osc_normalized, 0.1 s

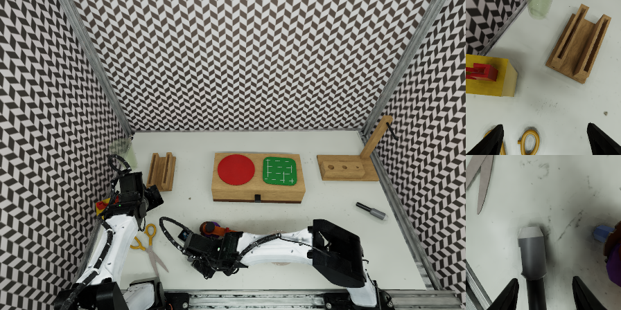R 132 166 47, 25 38 -89, 86 -51 2, 55. L 295 380 129, 57 25 -78, 49 -87 7, 87. Camera -119 57 879, 63 1 -77, 0 -100 -2

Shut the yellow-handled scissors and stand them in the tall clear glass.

[0.000, 0.000, 0.000, 0.002, -0.003, -0.001, -0.15, -0.097, 0.002, -0.066, -0.049, 0.103, 0.037, -0.81]
